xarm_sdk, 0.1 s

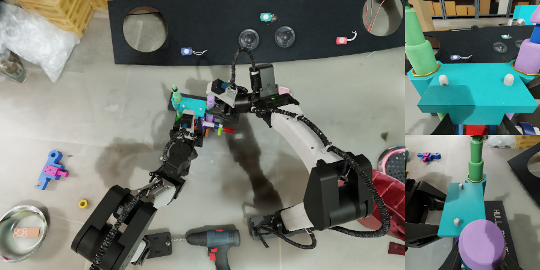R 387 -55 173, 29 82 -50, 94 -34 -1, 35. L 374 8 142, 93 -32 -16, -33 -94 -1, 44. Camera 87 17 829, 30 -5 -95, -15 -99 0
right.set_servo_cartesian([386.9, -55.4, 173.4, -178.9, -60.1, 69.4])
right.set_gripper_position(316)
left.set_servo_cartesian([374.0, 7.5, 141.8, -177.0, -80.8, -22.3])
left.set_gripper_position(395)

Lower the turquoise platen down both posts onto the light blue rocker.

right.set_servo_cartesian([386.0, -54.4, 165.8, -178.6, -60.1, 69.0])
right.set_gripper_position(0)
left.set_servo_cartesian([373.7, 7.8, 141.8, -177.0, -80.8, -22.2])
left.set_gripper_position(0)
